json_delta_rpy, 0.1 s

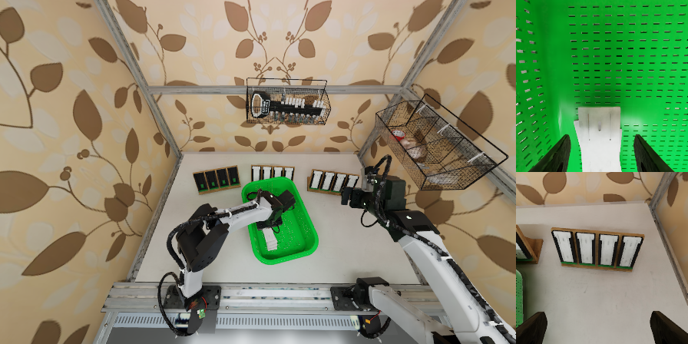R 318 -306 228, 78 -7 -63, -8 -100 1, 94. L 271 29 47, 21 5 -98, 24 -97 0, 58. Camera -47 61 792, 63 1 -77, 1 -100 -1

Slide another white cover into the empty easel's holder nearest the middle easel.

{"right": {"grip": 1.00}, "left": {"position": {"x": 0.1, "y": 0.1, "z": -0.3}, "rotation": {"roll": 0.1, "pitch": 0.1, "yaw": 0.0}}}
